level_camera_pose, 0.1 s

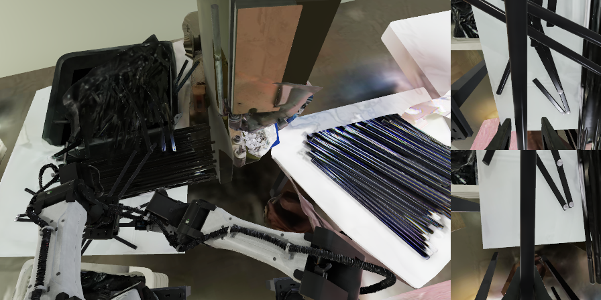R -130 713 130, -32 94 15, -1 -16 99, 9. L -300 706 132, 3 100 1, 0 -1 100, 32. Camera 798, 0 89 46, 100 0 0
R467678283468594515499484599009 L425676283503600501500499600032

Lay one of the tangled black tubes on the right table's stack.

R467675283466593516500483599000 L425677283504600500500500600034
